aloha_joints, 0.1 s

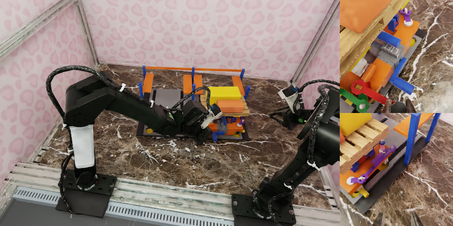R joints -35 91 59 -44 -54 -74, 330 -362 139, 56 59 -58, 72 -69 0, 30. L joints -63 101 57 7 -8 -7, 238 -110 96, 46 -62 -64, -79 -62 3, 17. Camera -278 -32 746, 67 10 -74, 15 -99 0
[-1.093, 1.764, 1.001, 0.122, -0.139, -0.128, 0.17, -0.604, 1.582, 1.023, -0.761, -0.948, -1.299, 0.31]

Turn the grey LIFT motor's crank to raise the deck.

[-1.057, 1.769, 1.002, 0.122, -0.142, -0.095, 0.12, -0.604, 1.582, 1.023, -0.761, -0.948, -1.299, 0.32]
